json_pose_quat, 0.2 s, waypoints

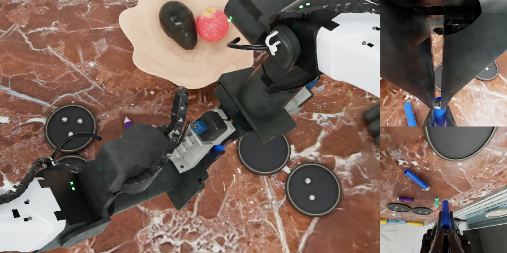R 213 -42 116, -27 42 -87, -85 -52 1, 6. L 201 -26 89, 45 -73 -52, -85 -53 1, 13. Camera 4 2 718, 35 1 -94, 1 -100 -1
{"right": {"position": [0.213, -0.042, 0.116], "rotation": [0.121, -0.842, 0.475, 0.228], "gripper": 0.006}, "left": {"position": [0.201, -0.026, 0.089], "rotation": [0.242, 0.763, -0.422, 0.426], "gripper": 0.013}}

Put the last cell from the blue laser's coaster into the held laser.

{"right": {"gripper": 0.024}, "left": {"gripper": 0.007}}
